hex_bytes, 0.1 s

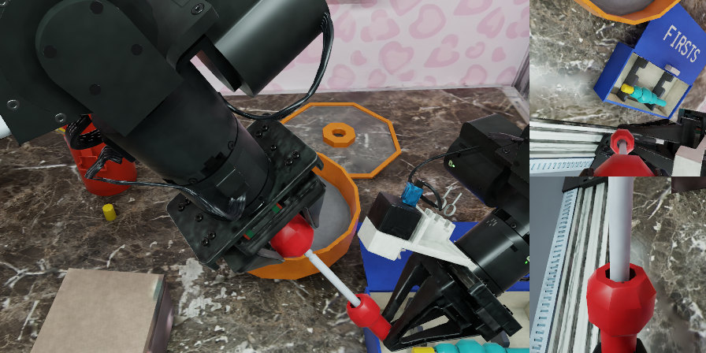R 123 397 203, -73 59 -35, -11 41 91, 15. L 20 293 234, 45 87 20, 72 -48 49, 35. Camera 543, 0 70 71, 100 0 0

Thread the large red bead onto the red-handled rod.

800800800800800800FFF8008058057FC809802C24
